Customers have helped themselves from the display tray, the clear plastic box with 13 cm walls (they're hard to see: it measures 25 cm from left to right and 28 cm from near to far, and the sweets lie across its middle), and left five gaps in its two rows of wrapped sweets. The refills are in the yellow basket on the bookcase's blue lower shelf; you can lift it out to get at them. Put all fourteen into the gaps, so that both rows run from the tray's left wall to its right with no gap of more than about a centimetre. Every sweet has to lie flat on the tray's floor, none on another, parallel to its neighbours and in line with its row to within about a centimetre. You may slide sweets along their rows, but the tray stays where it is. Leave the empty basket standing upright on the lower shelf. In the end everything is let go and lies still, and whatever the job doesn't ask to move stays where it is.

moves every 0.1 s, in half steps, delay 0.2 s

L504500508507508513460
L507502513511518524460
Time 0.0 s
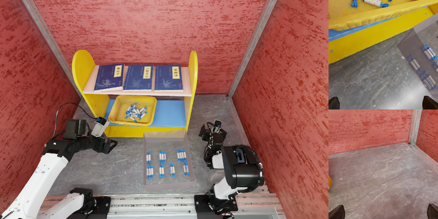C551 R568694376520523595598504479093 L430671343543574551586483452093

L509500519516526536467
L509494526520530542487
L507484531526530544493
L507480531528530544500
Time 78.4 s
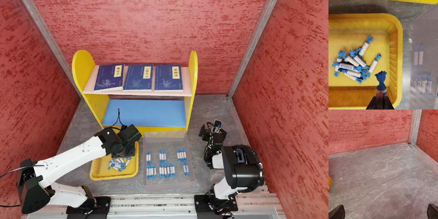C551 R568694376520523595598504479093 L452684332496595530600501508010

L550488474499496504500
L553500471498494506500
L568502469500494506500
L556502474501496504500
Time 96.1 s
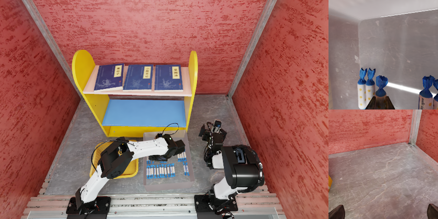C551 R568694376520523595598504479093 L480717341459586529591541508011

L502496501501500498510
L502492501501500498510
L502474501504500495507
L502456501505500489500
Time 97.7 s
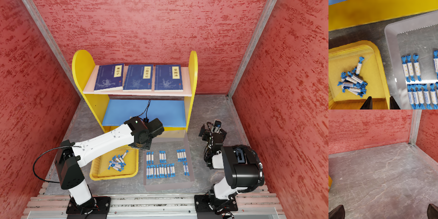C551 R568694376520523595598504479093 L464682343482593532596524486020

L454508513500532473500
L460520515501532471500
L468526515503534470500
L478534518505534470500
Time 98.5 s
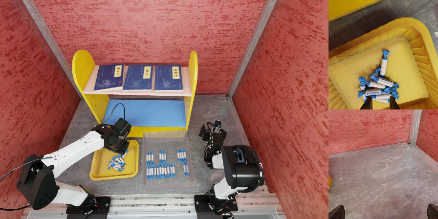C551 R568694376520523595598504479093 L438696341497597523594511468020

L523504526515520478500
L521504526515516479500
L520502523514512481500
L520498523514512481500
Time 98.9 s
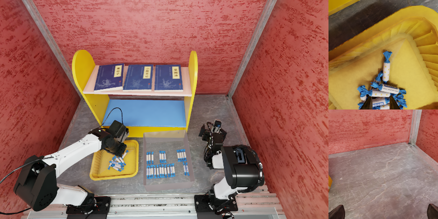C551 R568694376520523595598504479093 L436703342503598522592506461020

L520496523514510483500
L518494522514510483500
L518494522513508485500
L518496522511508485500
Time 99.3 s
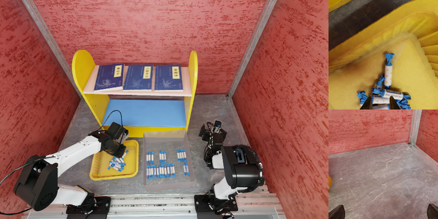C551 R568694376520523595598504479093 L435706342505597522591505459020

L518492522511508485500
L521490521511508485500
L521488519510508487500
L522486517510508488500
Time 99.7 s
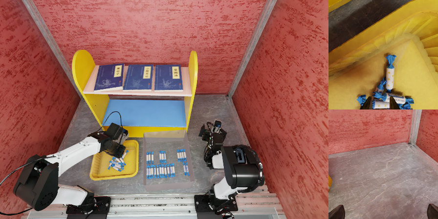C551 R568694376520523595598504479093 L434708343507597523591504459020

L520484517510506488500
L520484517510506488500
L519486514507506490500
L513488510507504492500
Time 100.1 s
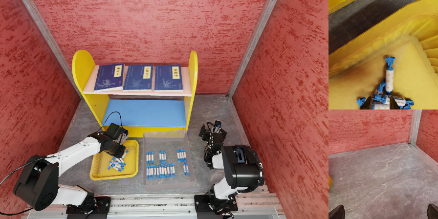C551 R568694376520523595598504479093 L435708343508597524590503457020

L508488509506502495500
L503490505
L499492502
L499496502
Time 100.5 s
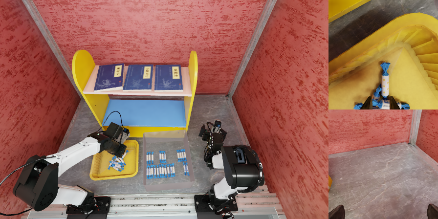C551 R568694376520523595598504479093 L437707344512596526589501455020

hold
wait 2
L502520501501500498500
L506536500
L507548498503500499500
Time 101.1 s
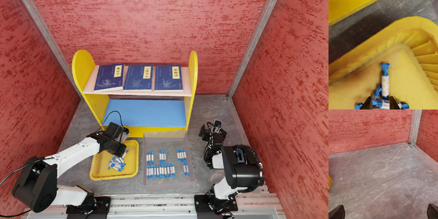C551 R568694376520523595598504479093 L437706345513595527589501455020

L507538498
L508534500
L509528505
L508532502
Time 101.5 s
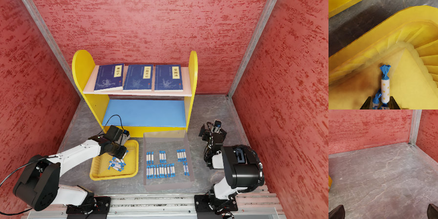C551 R568694376520523595598504479093 L437711344514595528589501455020

L505530497
L503528497
L503526497
L504530495
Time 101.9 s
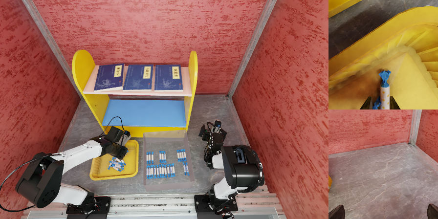C551 R568694376520523595598504479093 L438714345514594530589501455020

L502532494
L502526494
L501520496
L503514497
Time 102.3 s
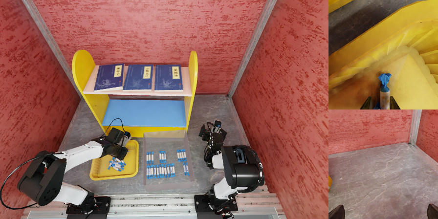C551 R568694376520523595598504479093 L438717345514594530589501455020

L502514494
L500514494
L500514492
L500512494
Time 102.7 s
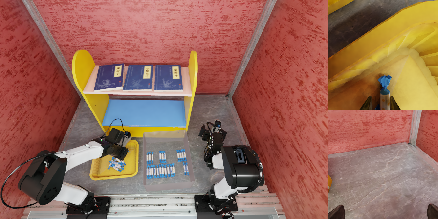C551 R568694376520523595598504479093 L438717346515594530589501455020

L499508496
hold
hold
hold
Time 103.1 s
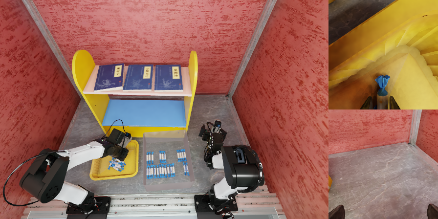C551 R568694376520523595598504479093 L438718345514595529589500455020

L501500498500502500488
L501500498500502500488
L501500498500502500493
hold
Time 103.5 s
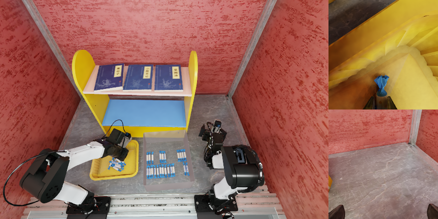C551 R568694376520523595598504479093 L438719345514595529590500456013

hold
hold
L500498500502500501506
L499494502
L501478503510500495500
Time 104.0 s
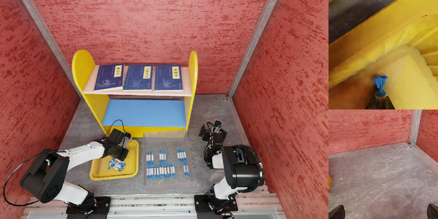C551 R568694376520523595598504479093 L438719345514595529590500455011

L501460504515500492500
L505430497513484493500
L511404497506468495500
L517396480498454499500
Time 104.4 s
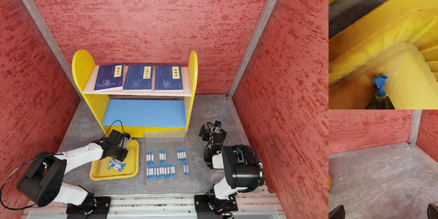C551 R568694376520523595598504479093 L438716344515594532590500456011

L517394472494444500500
L512402455489438503500
L502408446486434506500
L498408445486432506500
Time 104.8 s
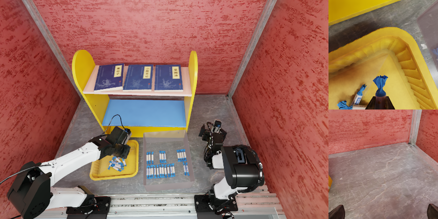C551 R568694376520523595598504479093 L444702342513593535595499469011

L496406444486432506500
L485436460489446507500
L475470473491462510500
L467496484492476512500
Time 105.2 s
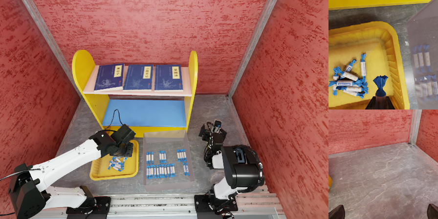C551 R568694376520523595598504479093 L450687335505594533600496494011

L473498492495484511500
L482494498498490506500
L487490502501492504500
L492490504501494503500
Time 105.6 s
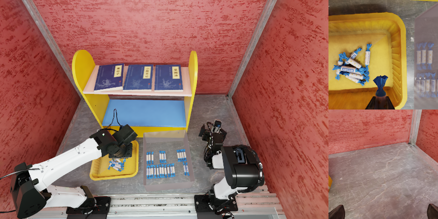C551 R568694376520523595598504479093 L448686332499596530600499505011

L494490505
L497496503
hold
hold
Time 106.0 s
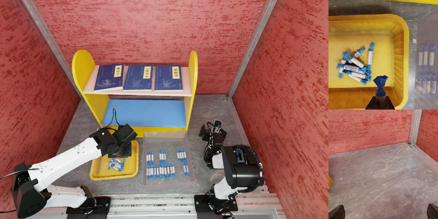C551 R568694376520523595598504479093 L447685332497595530600500508011

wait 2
L527486506499502502500
L555474513501502504500
L576462519500500506500
L560472510
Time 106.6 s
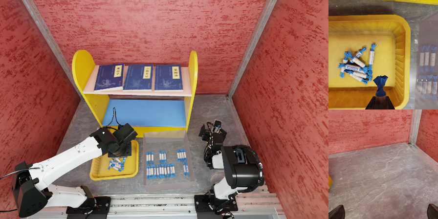C551 R568694376520523595598504479093 L448684333496596529600502508011

L553486506500498508500
L553498504498498512500
L572500510498498512500
L560502508500498508500
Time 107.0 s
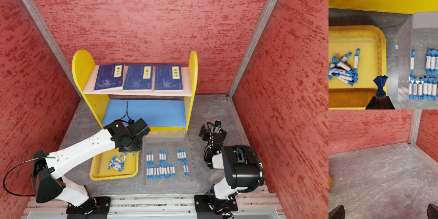C551 R568694376520523595598504479093 L460679337495595531600503508011

L555510507499498510500
L553518506498498512500
L568526509498498512500
L553526504499498510500
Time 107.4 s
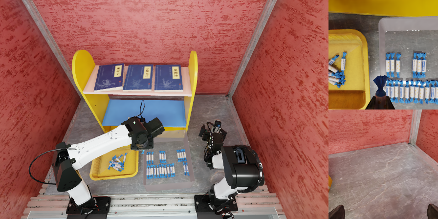C551 R568694376520523595598504479093 L472680340491595530599507508011

L534544500498498512500
L520558498500498513500
L523574501500500513500
L523566501501500511500
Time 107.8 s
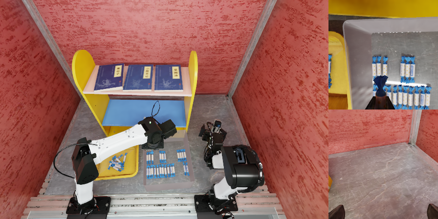C551 R568694376520523595598504479093 L481685342486595530599512509011

L515574498501500509500
L506580495501500509500
L500588494501500509500
L500582494500502508500
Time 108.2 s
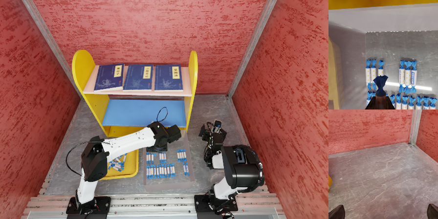C551 R568694376520523595598504479093 L484695343482594530598516509011

L502572494
L504558495
L502552494
L500548494
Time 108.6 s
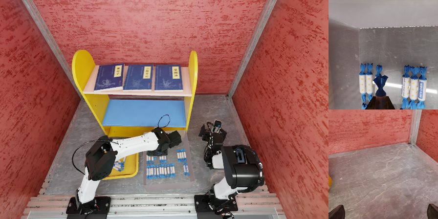C551 R568694376520523595598504479093 L484706343479593529598520509011

L498544493
L499538491
L497536491
L495534490
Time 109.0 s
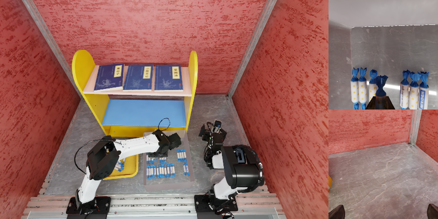C551 R568694376520523595598504479093 L484711343480593530598518509011

L493536489500502506500
L493534489500502506500
L493528487500502506500
L492522487498502506500
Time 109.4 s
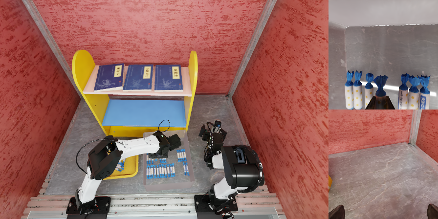C551 R568694376520523595598504479093 L484714343480593530598518510011

L492518487498502506500
L492516487498502506500
L490516486498502508500
L490516486498502508500
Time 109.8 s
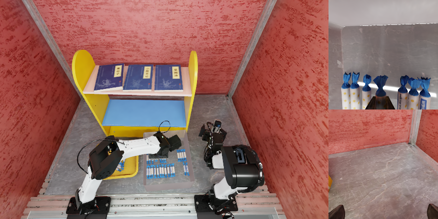C551 R568694376520523595598504479093 L485715343480593531598518510011

L491514489498502506500
L492510491
L497504497
hold
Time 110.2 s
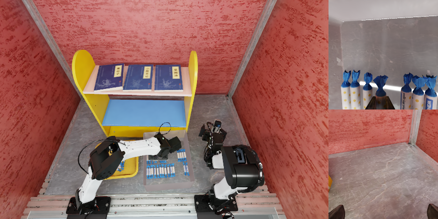C551 R568694376520523595598504479093 L484717342478593530598520509011

hold
hold
L504496501501500498514
L503492503501500498510
L503474503504500493505
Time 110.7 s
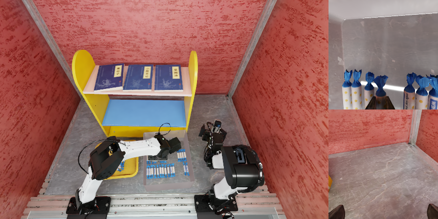C551 R568694376520523595598504479093 L483717342477593530597521508013

L503456503505500489500
L503418503504502487500
L505378504504504487500
L504342501502506486500
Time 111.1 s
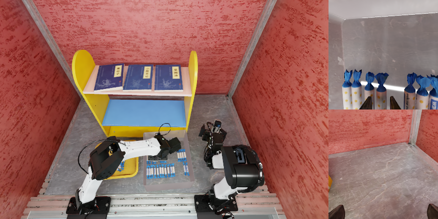C551 R568694376520523595598504479093 L483717342478593530597521508021

L502324501502508486500
L471332493498510487500
L440348485495512490500
L410392480492512493500
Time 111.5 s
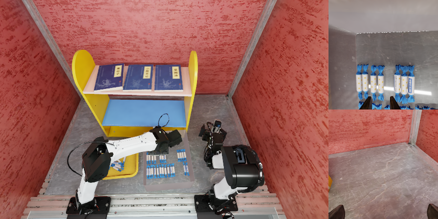C551 R568694376520523595598504479093 L486698343485593534599513508021

L401424482492510493500
L402456480491510495500
L408482480492512493500
L416496482494514492500
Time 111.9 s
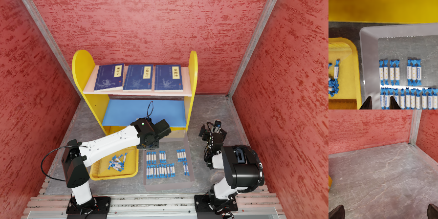C551 R568694376520523595598504479093 L474682342489593534599510505021

L421502486497514489500
L433510492501514484500
L442520497502514482500
L448530498502514482500
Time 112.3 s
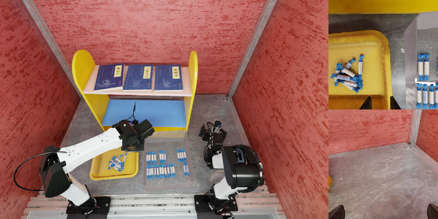C551 R568694376520523595598504479093 L457684339488594531599512503021

L457540503502514482500
L469544505504514480500
L479544508506514481500
L493528510508514482500
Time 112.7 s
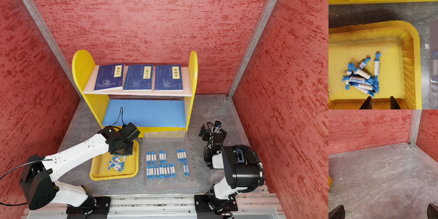C551 R568694376520523595598504479093 L444692337490595528599510500021

L504520514508512482500
L510514516510510482500
L510514514509508484500
L509512511507508483500
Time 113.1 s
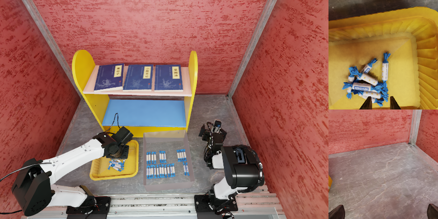C551 R568694376520523595598504479093 L439701336493596527600508497021

L511506512507508485500
L512502514509506486500
L513500512509506486500
L511502512506506487500
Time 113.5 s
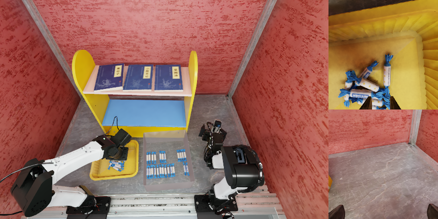C551 R568694376520523595598504479093 L437705336495596527600507496021

L510502509506504487500
L512498510506504487500
L512494510506504487500
L512490510506504487500
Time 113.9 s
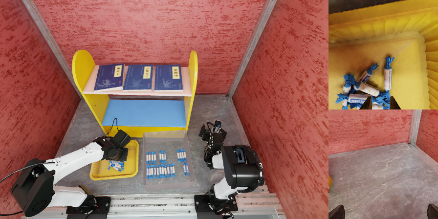C551 R568694376520523595598504479093 L437707336496596528600506496021

L513488510505504489500
L514488509505504489500
L514486509505504489500
L513488506505504489500
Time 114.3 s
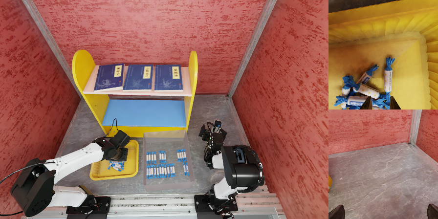C551 R568694376520523595598504479093 L437708337496596528600505496021

L511488505505504491500
L507492504504504495500
L503496503
L502500501
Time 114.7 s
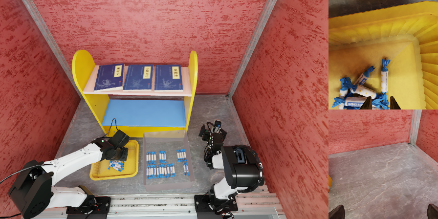C551 R568694376520523595598504479093 L438707337500595530600502494021

hold
hold
L500520500
L502536501
L502546501
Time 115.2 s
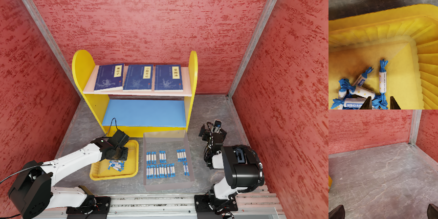C551 R568694376520523595598504479093 L438707338501595531600501493021

L503534503
L505528506
L506524506
L505528504
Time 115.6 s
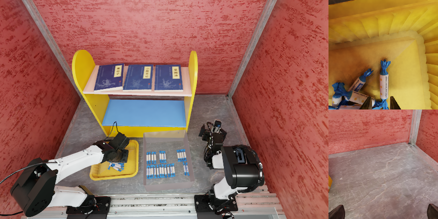C551 R568694376520523595598504479093 L438712337501595531600501493021

L502526501
L503522503
L503520503
L502524501
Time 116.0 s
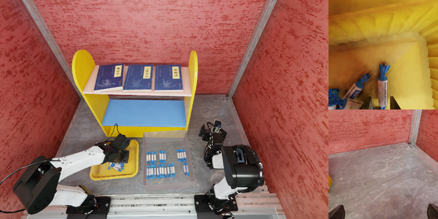C551 R568694376520523595598504479093 L438715337502595531600501493021

L501526498
L501522498
L502514501
L502510501
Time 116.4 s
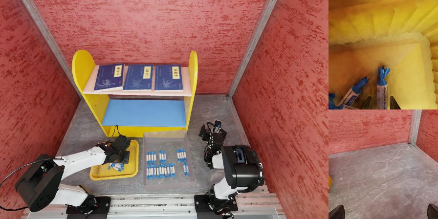C551 R568694376520523595598504479093 L438717338502595531600500493021

L501508498
L499510497
L499510496
L499508497
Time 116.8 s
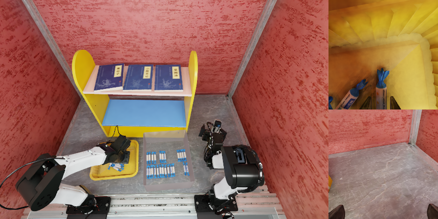C551 R568694376520523595598504479093 L439718338502595532600500493021

L499504497
hold
hold
hold
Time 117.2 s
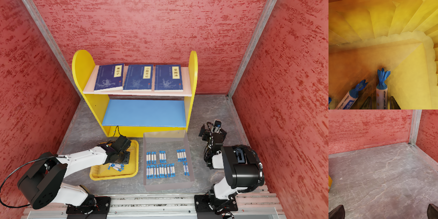C551 R568694376520523595598504479093 L438719338501595531600501493021

L498500499502500501487
L498500499502500501487
L498500499502500501494
hold
hold
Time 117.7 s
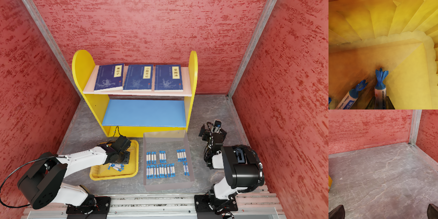C551 R568694376520523595598504479093 L438719338501595531600501493011

hold
L499498502
L499494502503500499500
L501476503508500494500
L503460505516500488500
